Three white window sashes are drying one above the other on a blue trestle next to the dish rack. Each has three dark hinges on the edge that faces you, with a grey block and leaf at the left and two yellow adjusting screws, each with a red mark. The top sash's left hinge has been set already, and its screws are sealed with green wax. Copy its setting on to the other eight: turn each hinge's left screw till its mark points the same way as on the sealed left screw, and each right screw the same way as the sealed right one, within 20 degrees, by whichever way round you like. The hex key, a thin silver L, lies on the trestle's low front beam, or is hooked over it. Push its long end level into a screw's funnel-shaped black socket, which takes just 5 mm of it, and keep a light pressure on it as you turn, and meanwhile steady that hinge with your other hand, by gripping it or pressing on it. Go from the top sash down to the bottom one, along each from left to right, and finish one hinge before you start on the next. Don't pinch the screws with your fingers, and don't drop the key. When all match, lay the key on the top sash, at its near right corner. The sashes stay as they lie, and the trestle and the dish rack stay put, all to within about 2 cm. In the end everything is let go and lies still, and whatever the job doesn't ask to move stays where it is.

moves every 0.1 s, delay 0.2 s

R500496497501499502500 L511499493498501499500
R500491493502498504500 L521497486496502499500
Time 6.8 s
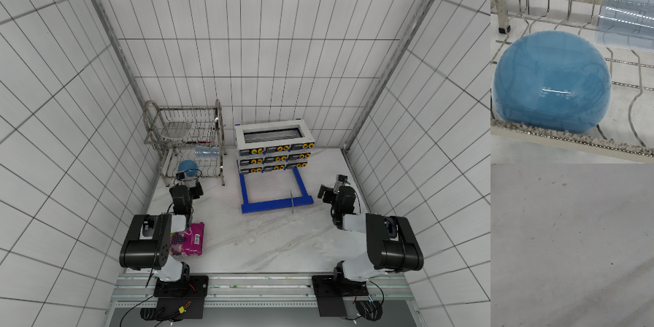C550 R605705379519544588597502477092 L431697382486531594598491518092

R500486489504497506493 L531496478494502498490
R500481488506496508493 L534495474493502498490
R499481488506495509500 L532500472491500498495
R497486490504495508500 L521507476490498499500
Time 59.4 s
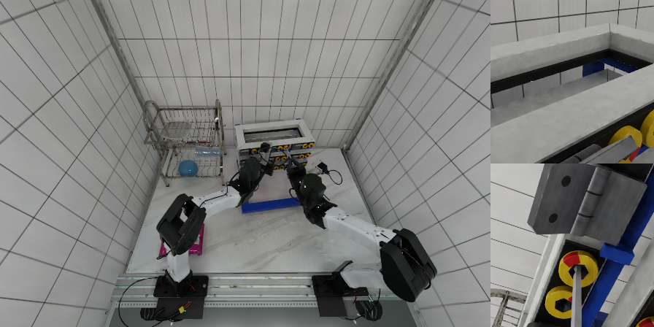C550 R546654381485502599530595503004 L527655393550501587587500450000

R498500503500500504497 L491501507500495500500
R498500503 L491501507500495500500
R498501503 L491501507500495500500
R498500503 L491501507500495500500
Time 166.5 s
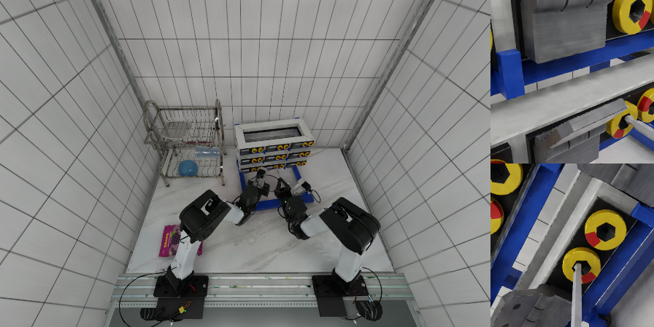C550 R540687380486501599547588506004 L524689388545502589589500455000

hold
hold
hold
hold
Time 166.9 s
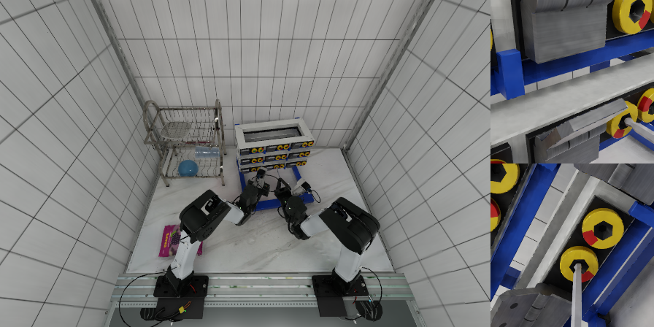C550 R540688380486501599547588506004 L524689388545502589589500455000

L502499506
L504499513
L504499511
L503501512
L502505512
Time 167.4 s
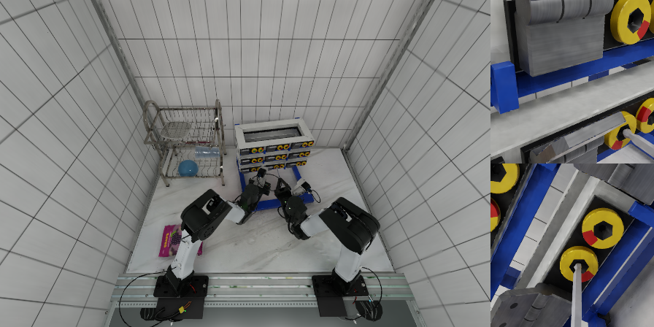C550 R540688380486501599547588506004 L526687390545500589589499455000

L503506511498500502500
R500500502500499499497 L499507510497500503500
R498500503500497498497 L496507509497500503500
R497500505501495497497 L494505511497499503500
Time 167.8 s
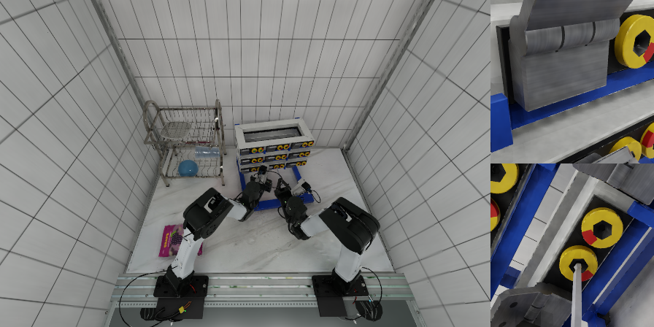C550 R540688380486501599547588506004 L527686393545498589589499455000

R498500505501496497497 L493505511498499502500
R498499505501497497497 L490505512498498502500
R497499505500498498497 L486504514498497502500
R497499505 L485504514498496502500
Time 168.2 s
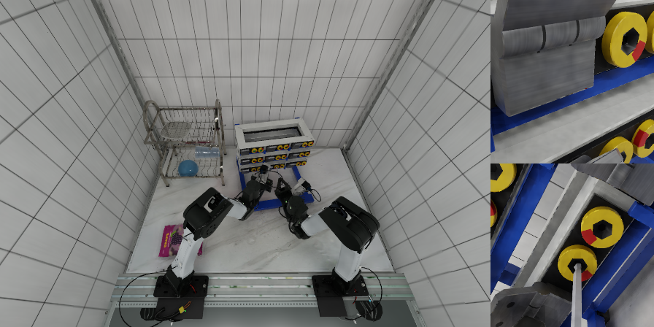C550 R540688381483501599547588507004 L529687393548499588588499452000

R497499504 L485504513498495502500
R497499504 L485504513498495502500
R497499504 L485503513498494502500
R496499504 L485504513498494502500
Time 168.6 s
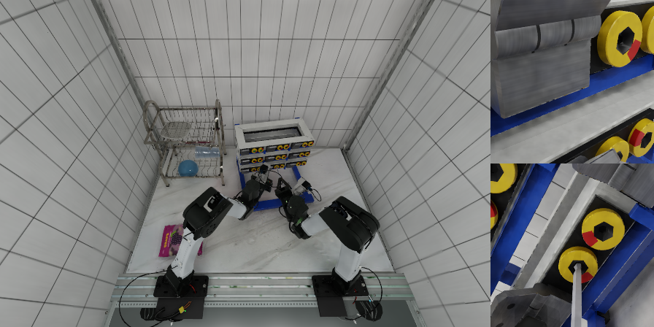C550 R540688381483501599548588507004 L529687393550499587587499450000

R497499504 L484504513498494502500
R497500503 L485503513498494502500
R497500502 L485503512498494501500
R497500502 L485501512499494501500
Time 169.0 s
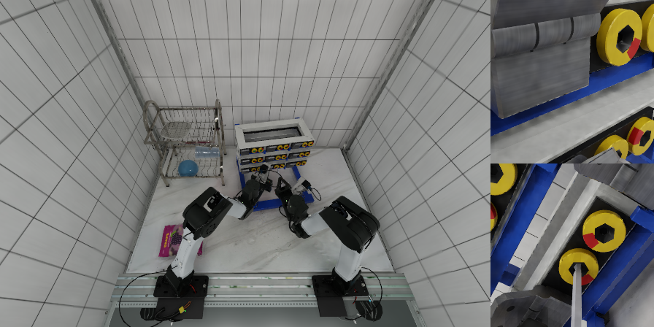C550 R540688382483501598548587507004 L529687393551500586586499449000

R497500502 L486498511500493500500
R497500502 L488497509501494499500
R497500502 L489497509501494499500
R497500500502498491497 L491497507501494499500
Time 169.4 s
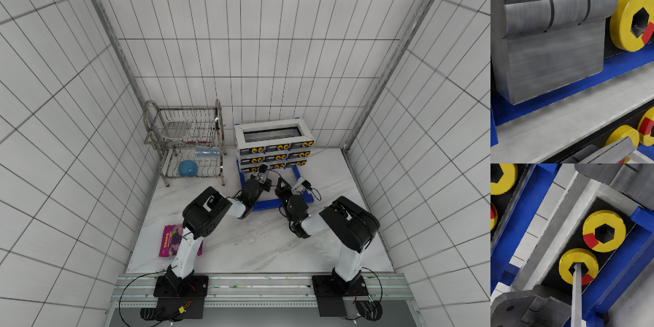C550 R540688382483501598548587507004 L528689394550502586586500450000

R497500499503499484497 L494498504501494499500
R497500499506499465497 L493498505501494499500
R498500499509499449497 L493498505501494499500
R498500499511499437497 L493498505501495499500
R498500499513498432497 L493498505501495499500
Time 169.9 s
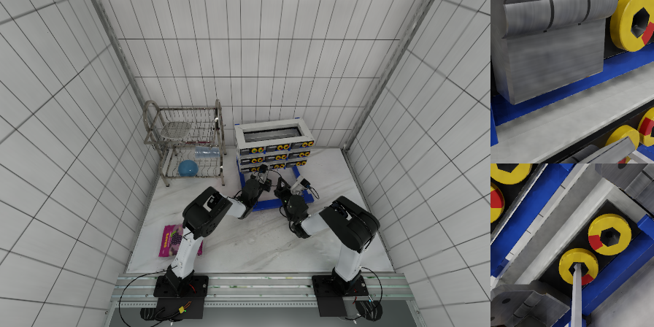C550 R540688382483501599565576510004 L528689394550502587587500450000

R498500499513498429497 L493498505501495499500
R498500499513498428497 L493498505501495499500
R498500499512498437497 L493498505501495499500
R498499499510498447497 L493498505501495499500
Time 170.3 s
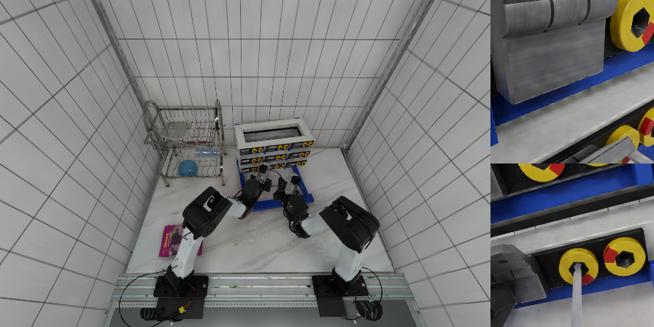C550 R540688382483502599597520516004 L528689394550502587587500450000

R499499496507498465497 L493498505501495499500
R499499492504498480497 L493498505501495499500
R502499484502499490497 L493498505501495499500
R504500477501500496497 L493498505501495499500
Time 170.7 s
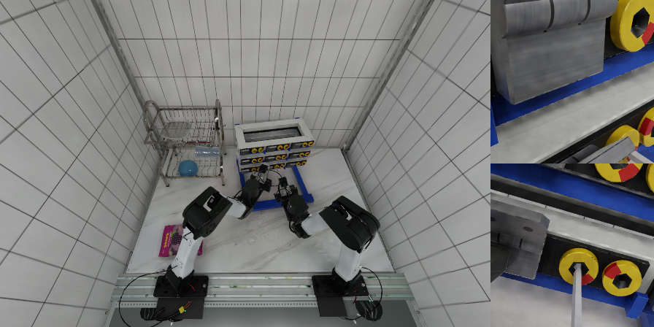C550 R540688382484502599595473516004 L528689394550502587587500450000

R511500478500505497497 L493498505500495500500
R514494482502510498497 L493498505501495499500
R517488491504513498497 L493498505501495499500
R520488496504514497497 L493498505501495499500
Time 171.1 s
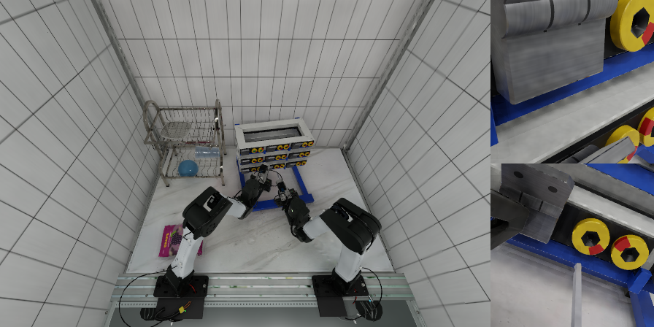C550 R541691378483505599591462517004 L528689394550502587587500450000

R517489499504512497497 L493498505501495499500
R512489500504509497497 L493498505500495500500
R508489502504505497497 L493498505500495499500
R506489504503502496497 L493498505501495499500
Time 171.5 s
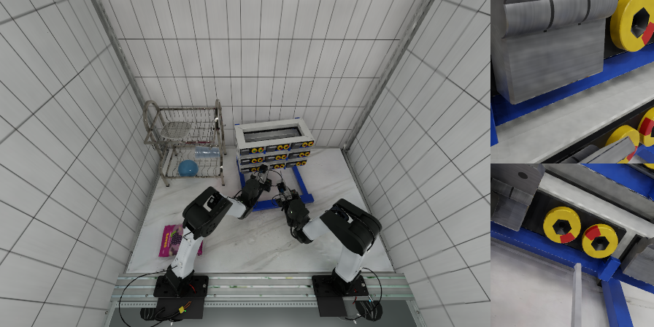C550 R545691377493504600590456508004 L528689394550502587587500450000

R505490506503501496497 L493498505500495500500
R504491507503499496497 L493498505500495499500
R503492507503499496497 L493498505500495500500
R502493506503498496497 L493498505501495500500
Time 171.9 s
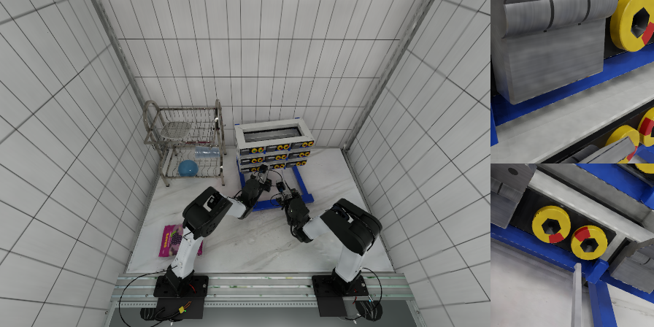C550 R546690378494503600587451507004 L528689394550502587587500450000

R500494504502499498497 L493498505500495500500
R500495503 L493498505500495499500
R500496502502499501497 L493498505500495499500
R501496502 L493498505500495499500
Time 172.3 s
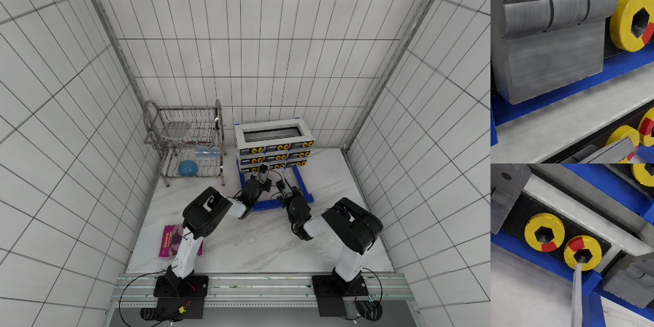C550 R546689380492502600584446508004 L528689394550502587587500450000

R502497501 L493498505501495499500
R502495501 L493498505501495499500
R502494500502501502497 L493498505501496499500
R502494500502502503497 L493498505500496499500
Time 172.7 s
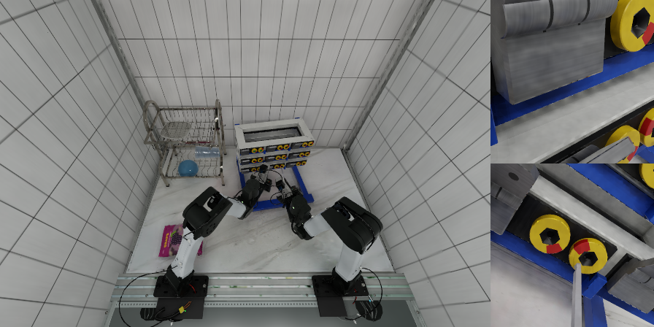C550 R546690381490503600583445510004 L528689394549502587587500451000

R502495500502502502497 L493498505500496499500
R502495500502501502497 L493498505500496499500
R501495500502501502497 L493498505501496499500
R501496500 L493498505501496499500
R501497500 L493498505501496499500
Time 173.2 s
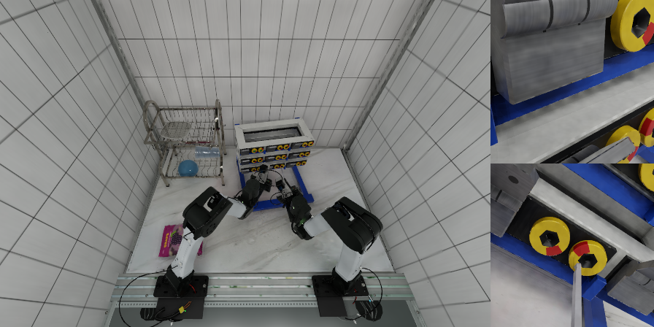C550 R546689381490502599583445509004 L528689394549502587587500451000

L493498505500496499500
L493498505500496499500
L493498505500496499500
R500500503500498500497 L493498505501496499500
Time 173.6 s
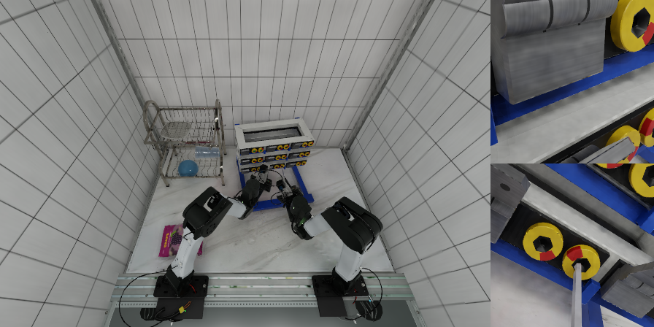C550 R546688381491501600584446508004 L528689394549502587587500451000

R501499506500495499497 L493498505501496500500
R500499507500494498497 L493498505501496499500
R499501506499494498497 L493498505501496499500
R498500505500496498497 L493498505500496499500
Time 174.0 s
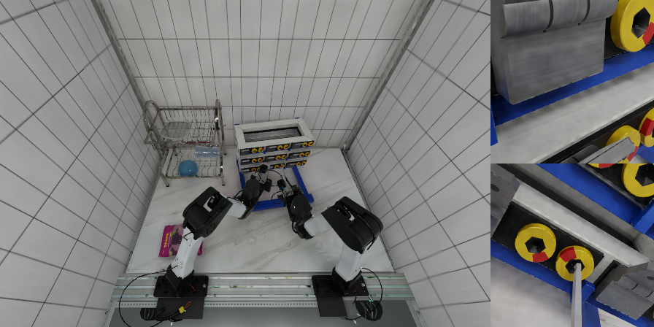C550 R547688382490501600584446509004 L528689394549502587587500451000

R498499504500497498497 L493498505500496499500
R498499503 L493498505501496499500
R499499502 L493498505501496499500
R499499502 L493498505501496499500
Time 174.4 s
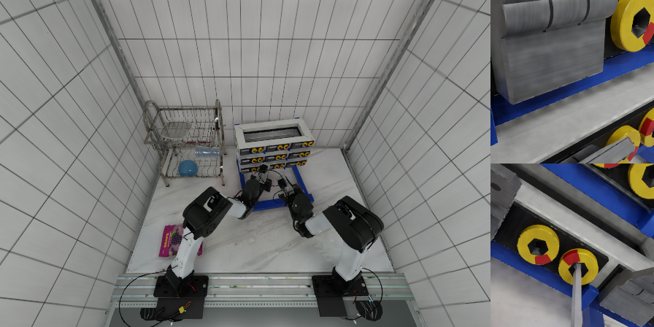C550 R547688383488501599584446511004 L528689394549502587587500451000

R499499502 L493498505500496499500
R499499502 L493498505500496499500
R499499502 L493498505500496499500
R499499502 L493498505501496499500
R499500502497499518497 L493498505501496499500
R498500502494499538497 L493498505500496499500
R498500502492499555497 L493498505500496499500
R498500502491499564497 L493498505501496499500
R497499502490499568497 L493498505501496499500
R497499502490499570497 L493498505500496499500
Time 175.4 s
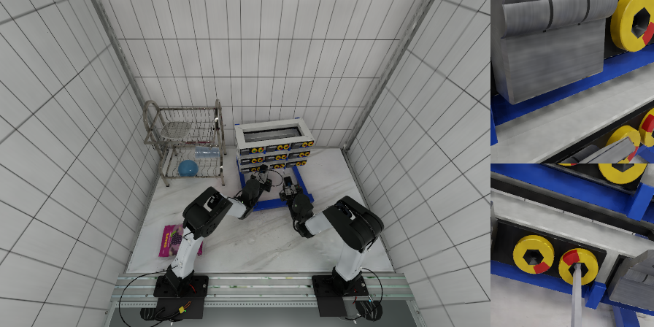C550 R547688383487501599595470513004 L528689394549502587587500451000

R497499502490499571497 L493498505500496499500
R496499502490499571497 L493498505500496499500
R496499502490499571497 L493498505501496499500
R497498502490499571497 L493498505501496499500
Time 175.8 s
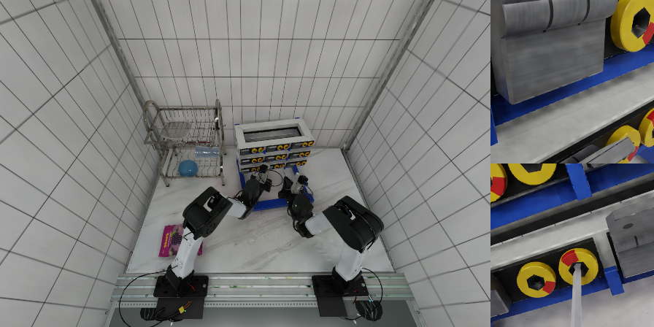C550 R547688383486501599593536512004 L528689394549502587587500451000

R497498502491499562497 L493498505501496499500
R497499502492499552497 L493498505500496499500
R497499502495499533497 L493498505500496499500
R497499502497499519497 L493498505501496499500
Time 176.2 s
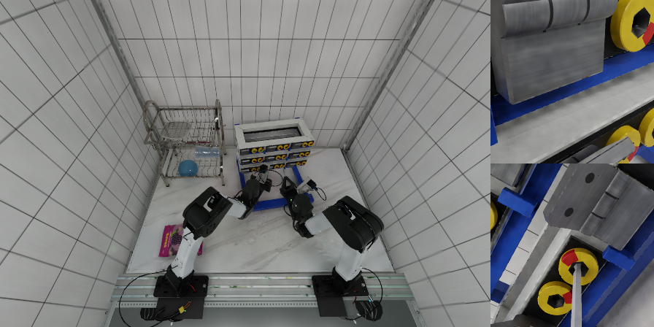C550 R546688383486501599543590505004 L528689394549502587587500451000

R497499502498499509497 L493498505501496499500
R497499502499499504497 L493498505500496499500
R497499502 L493498505500496499500
R497499502 L493498505501496499500
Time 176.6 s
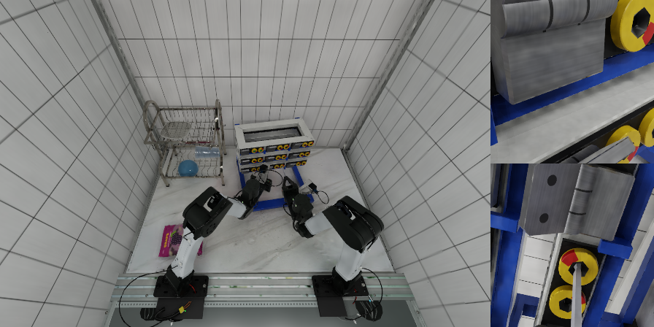C550 R546688383486501599523597502004 L528689394549502587587500451000

R498499502 L493498505501496499500
R497499502 L493498505500496499500
R498499497 L496498501500496499500
R499499492 L500499497501496499500
